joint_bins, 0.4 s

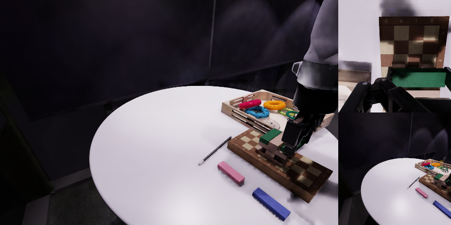R joints 21 -9 -3 -150 -4 139 19, 397 130 91, -2 -2 -100, -8 100 -2, 74. Camera 257 557 387, 78 -38 -49, -46 -89 -4

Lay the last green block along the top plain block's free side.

127 128 129 128 128 128 127 141
